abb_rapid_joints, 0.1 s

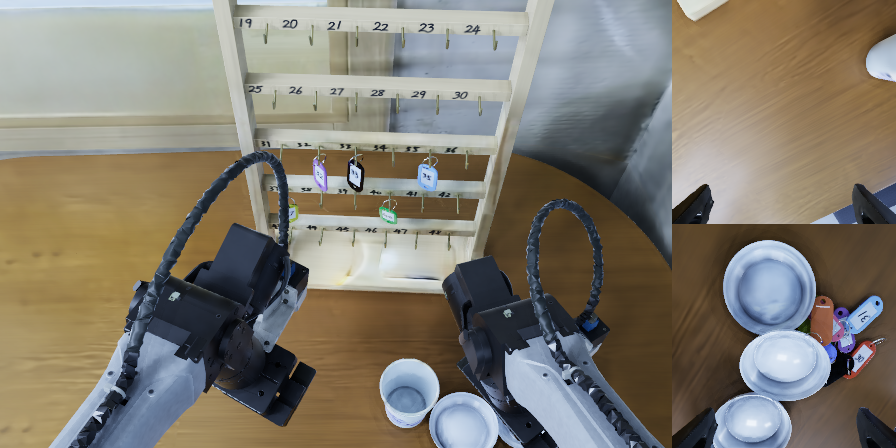R joints 17 93 64 -61 17 72, 279 -197 81, 8 -29 -95, -82 -56 9, 93. L joints -23 89 75 -65 2 6, 289 98 146, 17 -11 -98, -50 -87 1, 93. Camera -2 -2 947, 51 2 -86, 1 -100 -2
T_ROB_R: MoveAbsJ [16.9,92.7,63.9,-61.2,17.2,71.9], vmax, fine, tool0;
T_ROB_R: g_MoveTo 92.9;
T_ROB_L: MoveAbsJ [-23.3,89.1,75.5,-64.6,1.8,6.0], vmax, fine, tool0;
T_ROB_L: g_MoveTo 92.8;

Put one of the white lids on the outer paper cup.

T_ROB_R: MoveAbsJ [17.3,94.2,63.0,-60.0,19.5,73.0], vmax, fine, tool0;
T_ROB_R: g_MoveTo 93.2;
T_ROB_L: g_MoveTo 93.1;
